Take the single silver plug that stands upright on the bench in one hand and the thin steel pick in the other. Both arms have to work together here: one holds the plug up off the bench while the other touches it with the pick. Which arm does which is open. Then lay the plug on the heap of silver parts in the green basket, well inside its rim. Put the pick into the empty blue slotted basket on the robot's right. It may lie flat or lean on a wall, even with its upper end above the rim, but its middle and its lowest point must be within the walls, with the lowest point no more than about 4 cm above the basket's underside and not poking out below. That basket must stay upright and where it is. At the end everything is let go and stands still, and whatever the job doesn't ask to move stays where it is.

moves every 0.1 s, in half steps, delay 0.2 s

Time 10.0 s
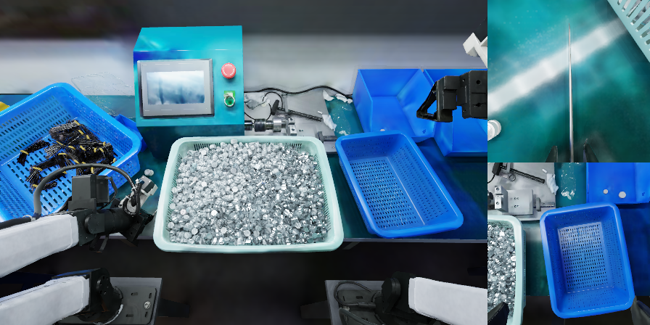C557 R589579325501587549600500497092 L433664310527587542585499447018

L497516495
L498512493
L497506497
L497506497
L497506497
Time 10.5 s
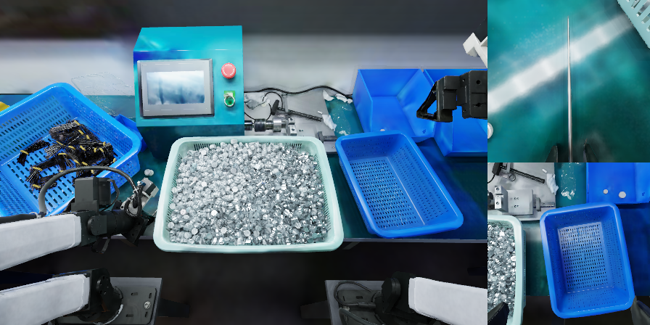C557 R589579325501587549600500497092 L433666310527587542585499447018

L497506497
L497506497
L497506497
L497504495
L497504495
L497504495
L497508495497498501493
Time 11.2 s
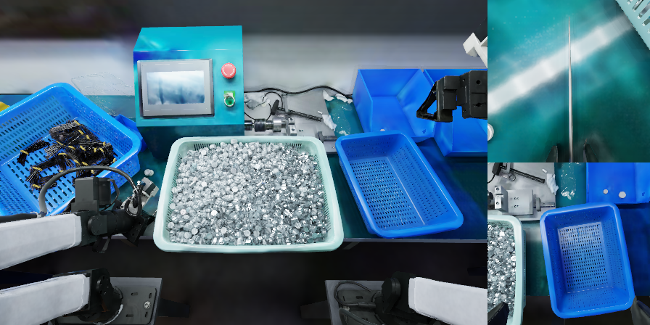C557 R589579325501587549600500497092 L433666311527587542585499447018

L497510495497498503493
L498510493495498503493
L497510491
L497510489
L497510489
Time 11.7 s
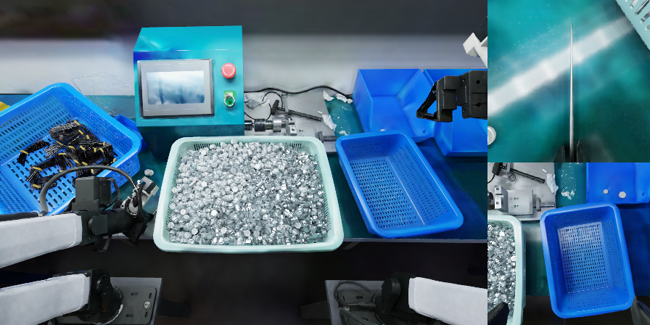C557 R589579325501587549600500497092 L433666312527586543585500447005

L497510489
L497510489
L497510489495500503495
L497510489495500503495
L497510489495500503500
L497510489495500503500
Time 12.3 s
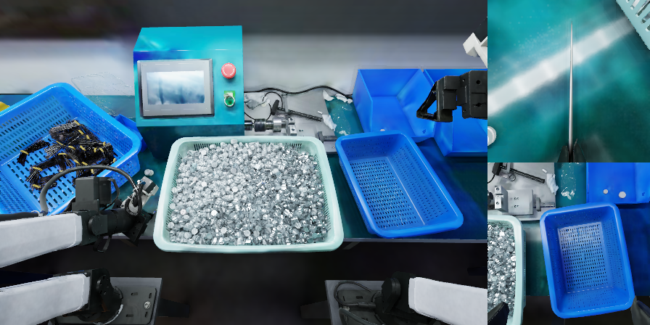C557 R589579325501587549600500497092 L433666312527586543585500447003

L497510489495500503500
L497510489495500503498
L497510489495500503498
L497510489495500503498
L497510489495500503498
L497510489495500503498
L497510489495500503498
L497510489495500503498
L497510489495500503498
L497500491
L499488491
R496502499 L498458499499498502498
R492502499501500503500 L498430512506496502498
R466508495501502511495 L494404530514488503498
R441512493502502518495 L492390542518480504498
R433508492504504520500 L492398537514478503498
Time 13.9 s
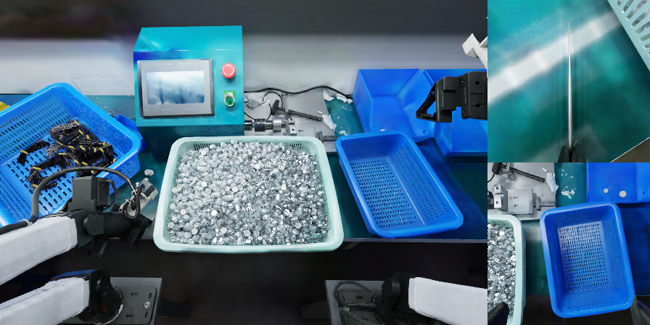C557 R588580325501588548600501497091 L434662306528589537585495448003

R424506489506506525493 L494406532509476499498
R415508488507508530493 L495410528506476494498
R407512488505508535500 L499408527508478490498
R434506490503510528500 L498426525509484492498
R434508488501510528494 L505428523506486487498
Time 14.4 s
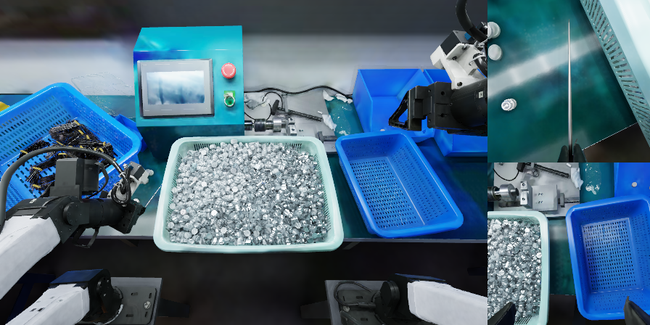C557 R574584323491587549599511499081 L435646309525588540591493459003

R424510489502510530494 L511426516502488482498
R410514485501508534500 L516414520504488476498
R437506487501508528500 L514430520506490481498
R437508487499510527494 L519436519505490479498
R426510488501510530494 L525436515499488477498
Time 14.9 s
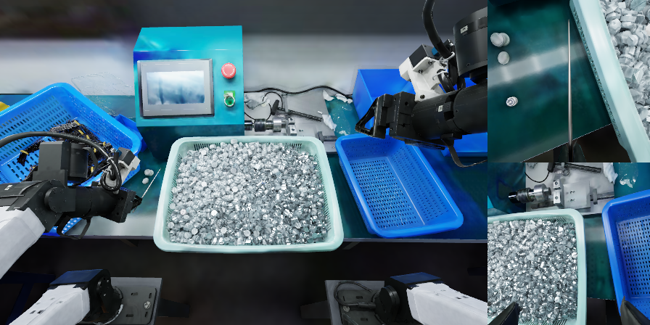C557 R558588321477583550596528497075 L437635311531586541593483467003

R413514483500508532500 L531428515499488472498
R441510487498510525500 L524440517503490480498
R443510487498512525493 L536448512501492477498
R434510488499512527493 L547452510499490477498
R421516484498510531500 L556448510497488472498
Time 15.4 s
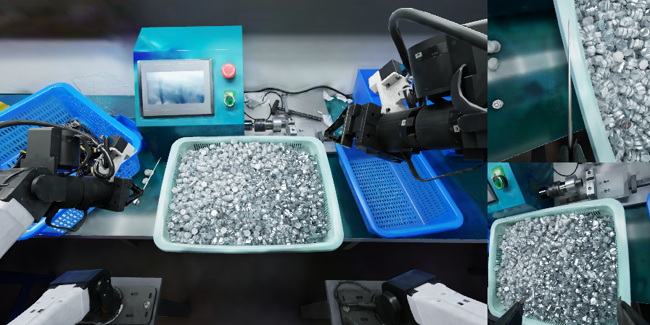C557 R545590320466579551591542497068 L440628312538583540592471474003

R449512489497512522500 L540452513499488477498
R449512489497512522494 L539450515501488477498
R439510492500512525494 L545448515500488475498
R424514487499512529500 L556446515499488472498
R451512488495512521500 L542452514501488479498
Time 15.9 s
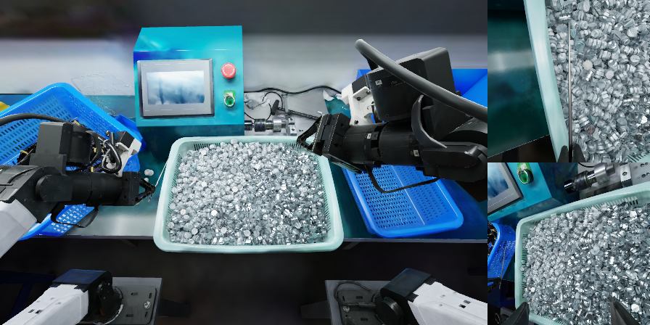C557 R530593318455572553583555496059 L449624312546580539589458480003

R453512490495512521493 L530458512500490481498
R441512493498512525493 L523460512501490484498
R424520489499510527500 L527458513503492484498
R450520492496512518500 L521460511506494489498
R452524492494512517494 L513464511506496494498
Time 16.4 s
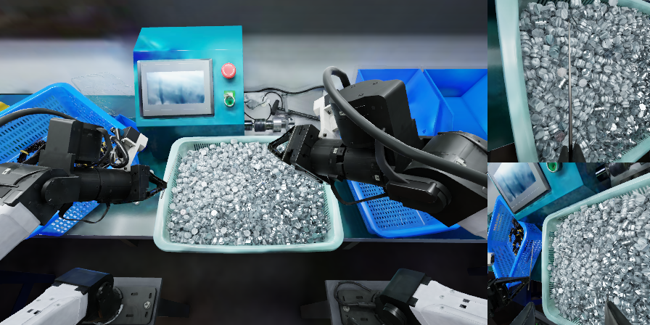C557 R513596316442561555571570497051 L457621312553575539584447487003

R441518495497512522494 L506466513508498496498
R427524492496510526500 L502466513509498497498
R451524494494510517500 L502468513509500497498
R453524495494510517493 L502470513509500497498
R441518495497510522493 L502470513509500497498
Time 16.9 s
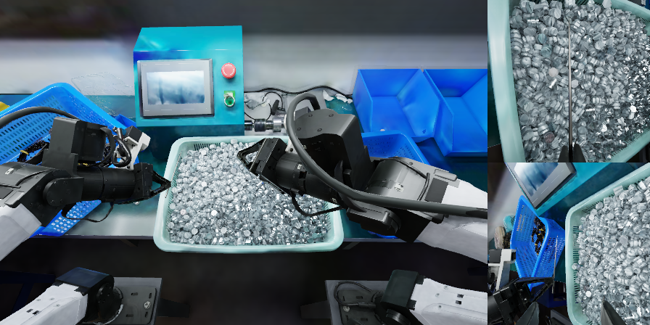C557 R501599314436554555562578495045 L458620312554575538583445490003

R425524490498510525500 L502470513511500499498
R452528492495510515500 L502470513511500499498
R454528497496510513495 L502470513511500499498
R444522504498510518495 L502470513511500499498
R429530504497508520500 L502470513511500499498
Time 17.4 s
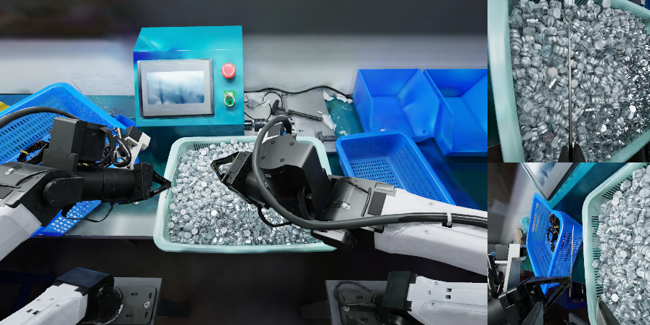C557 R487603312431544557550586494037 L458620312555575538583445490003

R439546513494506511500 L500470513511500499498
R453544522496506505500 L502470513511500499498
R462532525497506503500 L501474511509500499498
R465510524500504506500 L499478508507500498498
R465492524501504509500 L499478508507500498498
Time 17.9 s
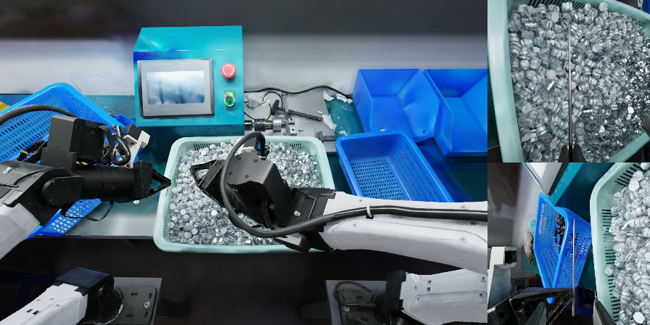C557 R475613315429541558544589491034 L458619313555574539583445489003

R471478522503504509500 L501480509507500498498
R474478521503502509500 L501480509507500498498
R477478520503502509500 L501480509507500498498
R475482519503502509500 L499480508507500498498
R477482520504502508500 L499480508507500498498
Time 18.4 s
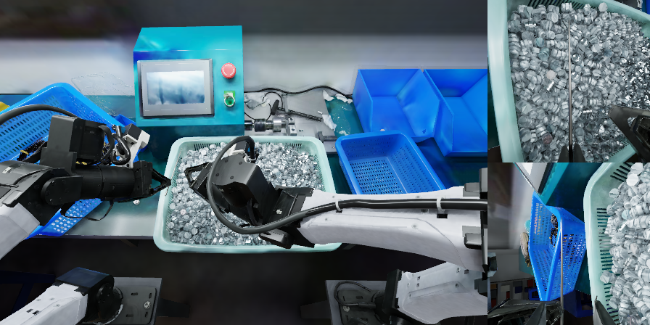C557 R471617317429540558544589491034 L458619313555574539583445489003

R477482520502502507500 L499480508507500498498
R478480520502502507500 L502480507507500498498
R481478519503502509500 L502480507507500498498
R486476516503502509500 L501480509507500498498
R489476515501502509500 L499480508506500500498
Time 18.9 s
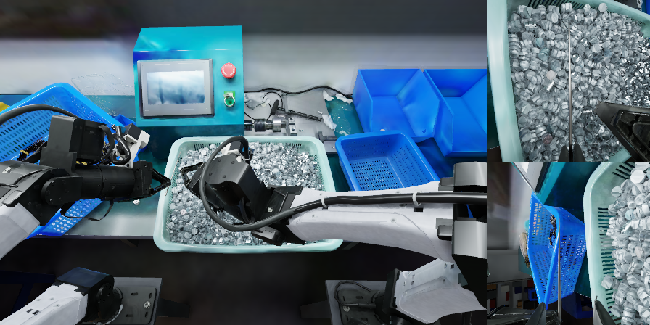C557 R468618318429540558544590491034 L458619313555574539583445489003

R489476513502502507500 L499480508506500500498
R489474513502502507500 L499480508507500498498
R490474511502502507500 L500482506506500500498
R490476511502502507500 L500482506506500500498
R490476511502502507500 L500482506506500500498
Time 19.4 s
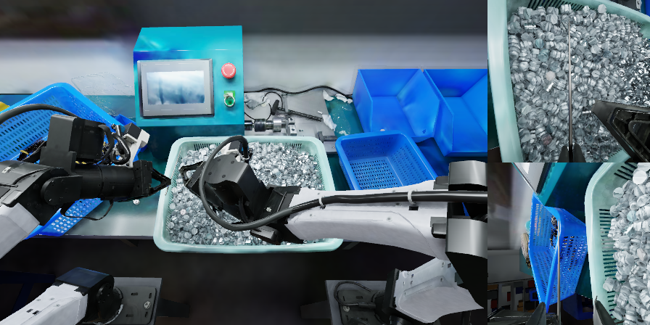C557 R468618319429540558543590491034 L458619313555574540582445489003

R490476511502502507500 L500482506506500500498
R490476511502502507500 L500482506506500500498
R490476511502502507500 L500482506506500500498
R490476511502502507500 L500482506506500500498
R492480510502502507500 L500484506
R496490507 L499490504
R499496504 L497494501
R499496504
R499496504
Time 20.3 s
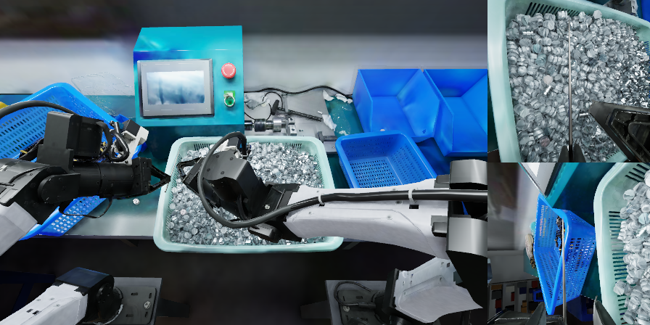C557 R467616320428538559541591492034 L459617314555573541582444488003

R499496504
R499496504
R499496504
R499496502
R499496502
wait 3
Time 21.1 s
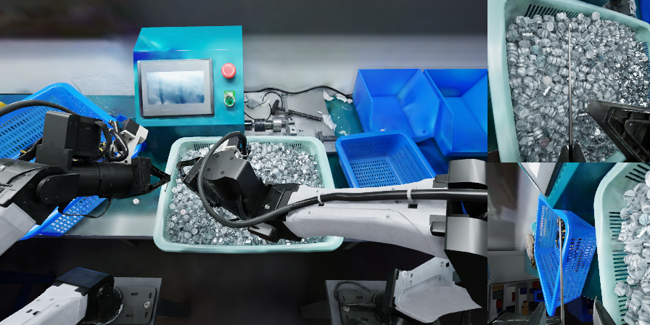C557 R467616320428537559540591492034 L459616314555572541582444488003

hold
R489498509
R478502516
R480504514
R484508511
R485506512
R484504511
R484506509
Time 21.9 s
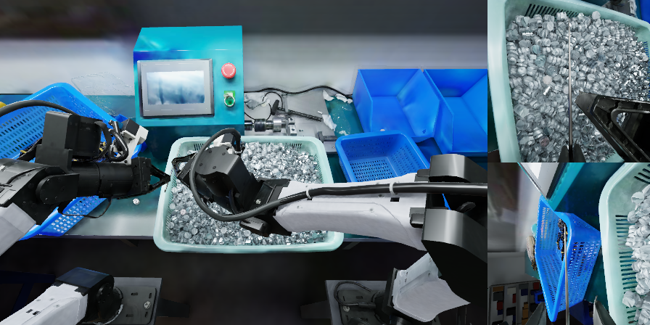C557 R463616323429537560540591491034 L459616314555572541582445487003

R488504504
R488506504
R487506506
R487506506
R493506502499498497466
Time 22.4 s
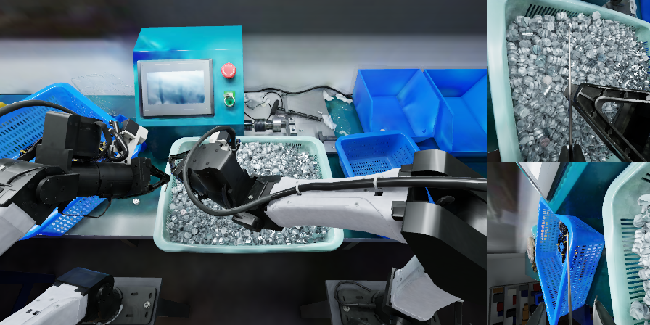C557 R461617325429537560540591491034 L458616314555573541582445487003

R496504499501498498466
R497504497500498500491
R497500497
R497500495
R497500495
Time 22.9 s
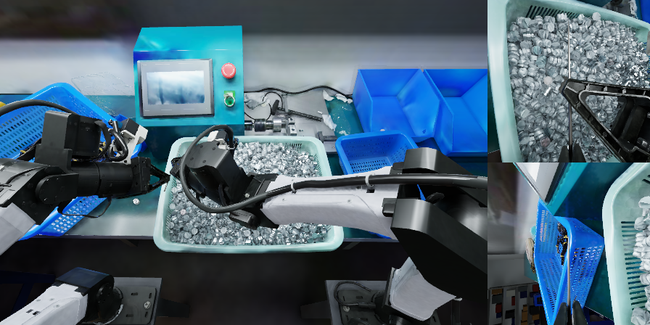C557 R460617326430537561540591491003 L458616314555573542583445487003

R497502495
R497500495
R497500495
R497500495
R497500495
R497500495
R497500497
hold
hold
hold
R497500497
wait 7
L503502499499500497514
L503502499499500497512
L503502499498500499508
R504504501 L497504501
R505504504 L495504503
R505504504 L495504503
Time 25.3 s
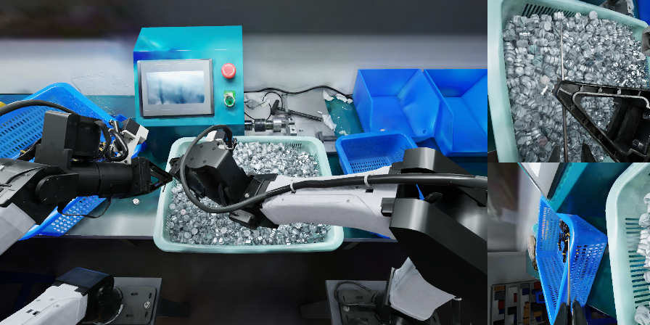C557 R459617326428536559539592492003 L459616314556572541582444487014

R506504502 L490496499
R506502502 L483488494
R506504502 L464478494505498510500
R506504502 L448468499513500519500
R508504501502498494498 L439482511521502532505
R513504498503492491498 L435502523524504542505
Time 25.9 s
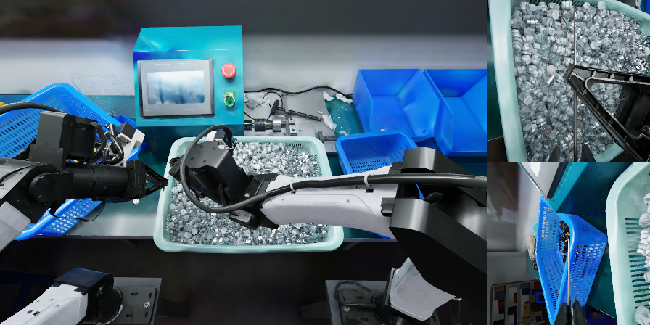C557 R459617326428536559539592492003 L456616311554575538583445490014

R523502493508480484498 L430520525521502551505
R535502489512470477498 L422528524519500557500
R543494485515464475498 L418534525518498559500
R546490475517458474498 L414540524518496561500
R548496472518454472498 L413546521515496562506
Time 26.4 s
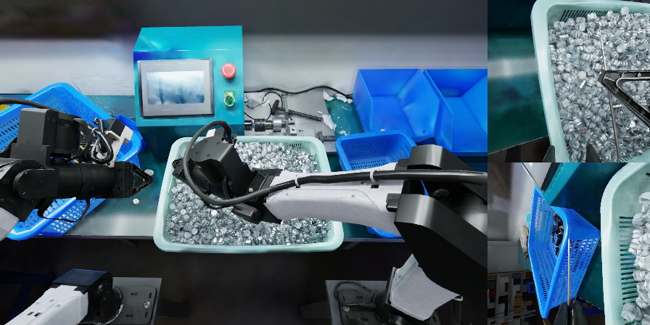C557 R461618326425541551547588499003 L445617314537581546593468481021

R546502469518452472498 L411548519512494563506
R547504467520452473498 L410546518512494563505
R545502467520452473498 L409544514511492563500
R544496468522452473498 L411552512510492558500
R541488472523450476498 L416560512509492554500
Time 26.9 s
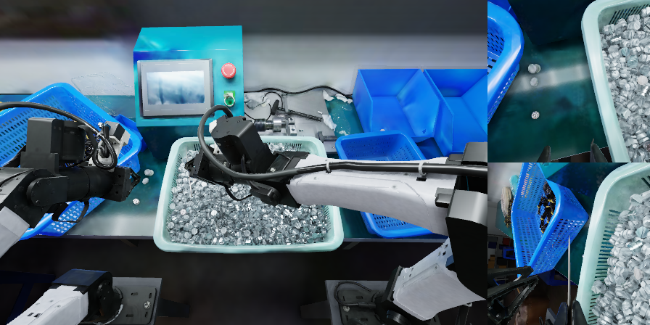C557 R469619322421553532560578518003 L433624318511583555598501478029

R532472479522454484498 L430578506503494541500
R525462483525458489498 L447590501497494528500
R522462484523462493498 L458594499494494519500
R523466487522464491498 L466600495491494514500
R525470487520466490498 L468600494492494512500
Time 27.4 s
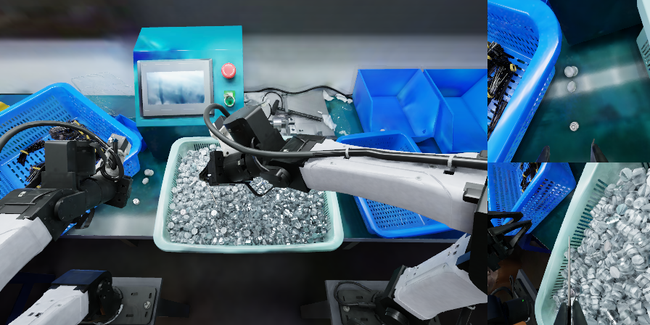C557 R476621317424564515564567539003 L424637323496579561596521479029

R525470489520466492498 L472602490490494509500
R517472493516476495498 L477576486490494509500
R522474492517472493498 L481568481489496507500
R527478490518468489498 L484558486494494506500
R525482494518472491498 L484554484494494506500
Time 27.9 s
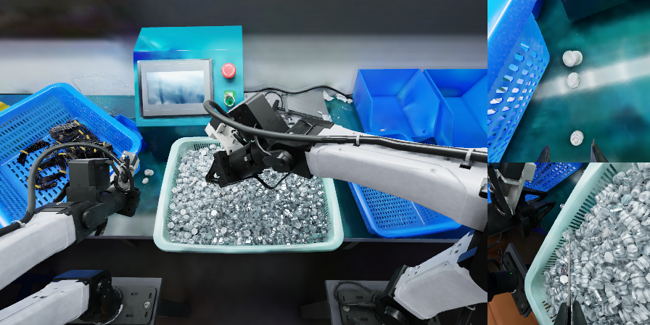C557 R480619315428570504561559553003 L422652324493579561595524480029

R526484492518466489498 L486540480492494506500
R531490489518464485498 L485522482494494506500
R523490495516470489498 L485514487496494507500
R518496498516472491498 L485514487496494507500
R521502494512474489498 L485514487496494505500
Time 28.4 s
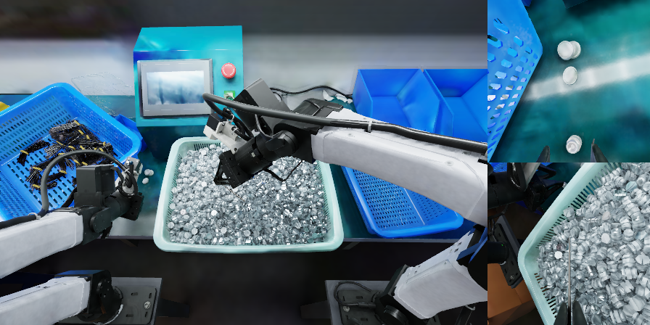C557 R485616312435576497554549568003 L422657324493580560595523480029

R523504495511474487498 L485514487496494505500
R522502497510476489498 L485514487496494505500
R522502497510476489498 L485514487496494507500
R522502497510476489498 L485514487496494507500
R519502500510482491498 L485514487496494507500
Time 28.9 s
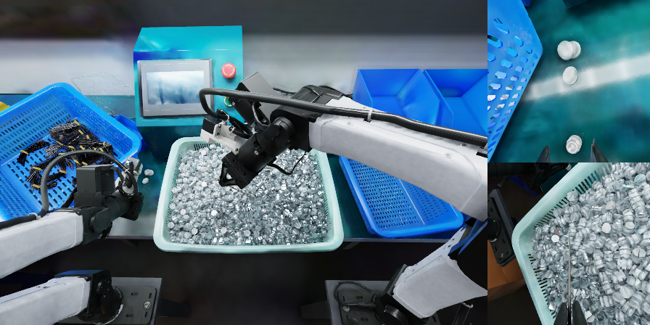C557 R488616311441580491547543577003 L422657324493580560595523480029

R513504504508490494498 L485514487496494505500
R511504504506496496498 L485514487496496505500
R511506504504498495498 L487510489496496505500
R511506504 L488508492498496506500
R511506504 L490508492498496506500
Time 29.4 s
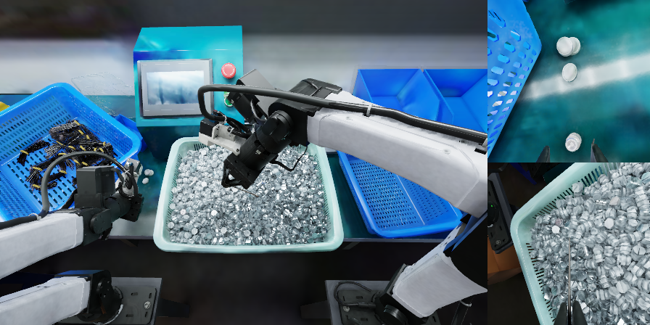C557 R489616310444582489541540582003 L421658323493580559595523480029

R511506504 L490508492498496506500
R511506504 L490508492496496505500
R510504501 L488508492496496505500
R508502503 L488508492496496505500
R504502499 L490506492498496506500
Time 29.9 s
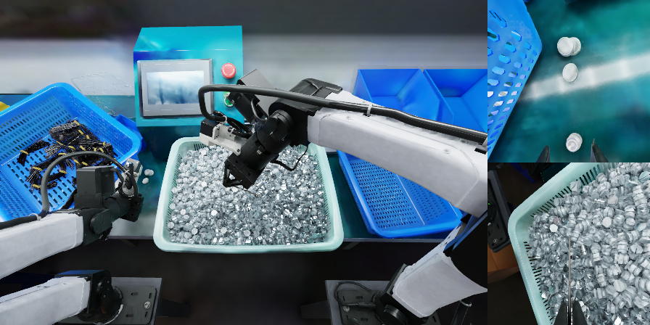C557 R490616310445583489541538583003 L421658323493580560595524480029

L490506492499496504500
L490508492497496503500
L490508492496496505500
L490506492498496506500
L490506492499496504500
L490506492499496504500
L490506492499496504500
L490506492499496504500
L490506492499496504500
L489504494499496504500
L491502497
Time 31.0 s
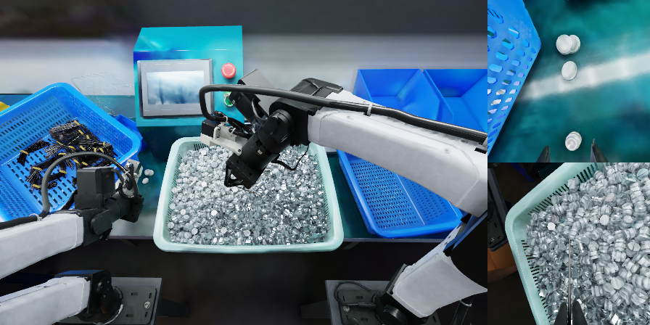C557 R491617310445583489541538583003 L421659322493580559595524479029

L494500500
L496500501
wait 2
L496512501
L495520503
L497524497
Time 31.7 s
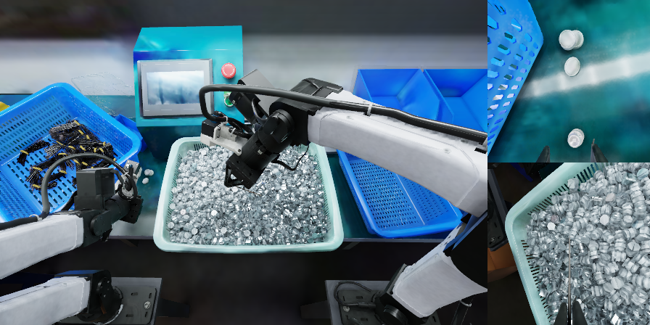C557 R491617310445583489541538583003 L421659322491580559595525481029

L498524493495498503500
L497520497
L497522495
L500518494
L502518494
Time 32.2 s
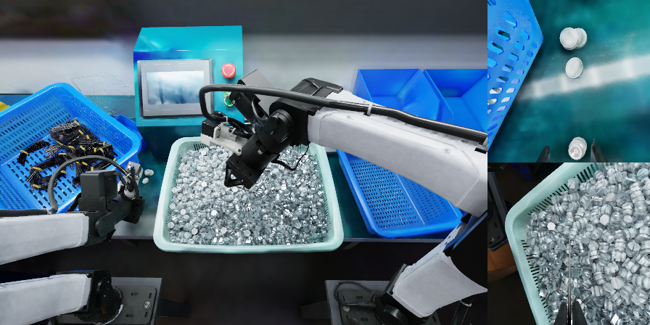C557 R491617310445583489541538583003 L420662323490580560595526481029

L501518496
L501516496
L500512494
L501506496
L502506494
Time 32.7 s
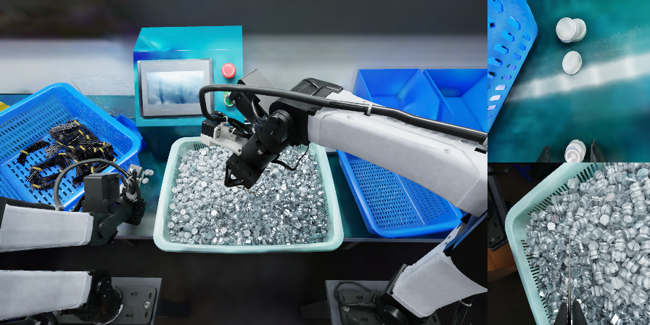C557 R491617310445583489541538583003 L420665323490580560595526482029

L502506494
L502506494
L502506494
L502506494
L502506494
L502506494
L501506496
L499506496
L499506496
L500506494
L500506494
L500506494
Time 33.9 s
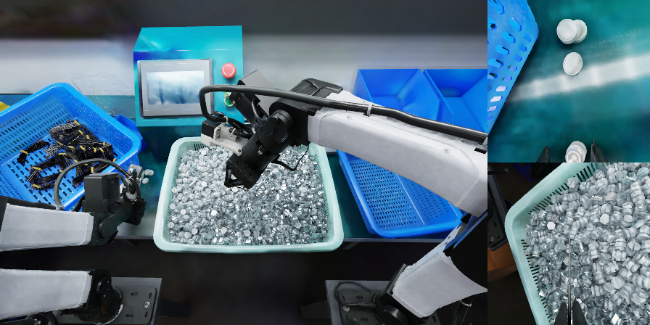C557 R491617310446583489541538583003 L420665323490580560595526482029

L500506494
L500506494
L502506494
L502506494
L500506494
L500506494
L500506494
L500506494
L500506494
L500506494
L500508494496500499495
L500510494496500499495
L501508496496500499492
L502508494496500499492
L502508494496500499492
L500506494498500499492
L500506494498500499493
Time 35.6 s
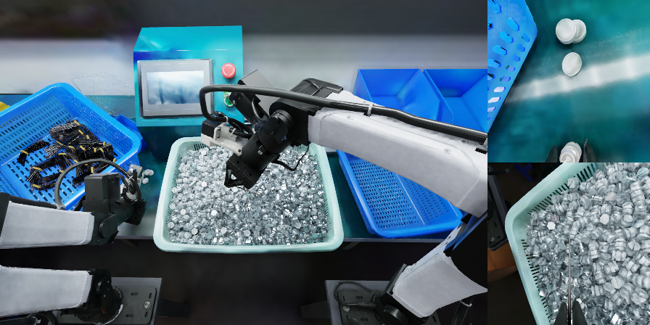C557 R491617310446583489541538583003 L420665323490580560595526482017

L500506494496500499493
L502502494496500499495
L502498494496500499506
L501468496
L501436503500500500500
